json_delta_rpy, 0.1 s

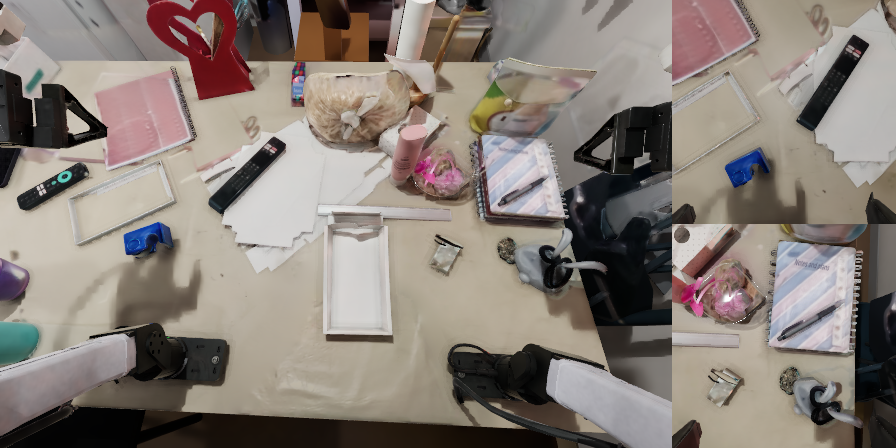R 279 -348 291, 44 2 -90, 4 -100 -1, 92. L 274 349 318, 47 -2 -88, -2 -100 1, 92. Camera 57 -10 580, 37 4 -93, 5 -100 -2

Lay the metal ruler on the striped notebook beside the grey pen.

{"right": {"position": {"x": 2.7, "y": 17.4, "z": -18.0}, "rotation": {"roll": 0.1, "pitch": -0.2, "yaw": 6.4}, "grip": 0.84}}
